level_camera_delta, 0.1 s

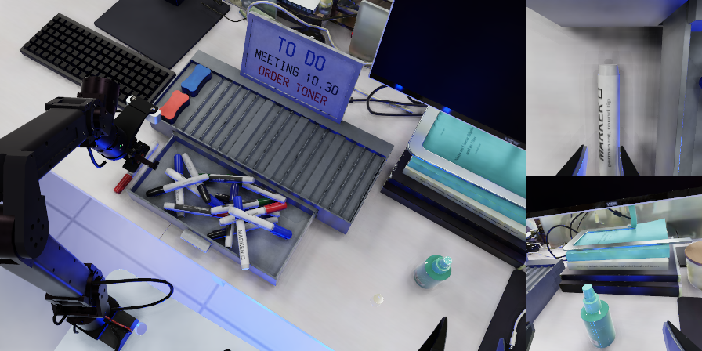R 305 702 79, 30 8 95, 94 17 -31, 88. L -265 833 444, 13 97 23, 86 1 -52, 21. Camera 867, 0 90 43, 100 0 0

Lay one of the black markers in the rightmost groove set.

R500500500 L505470485501514498506
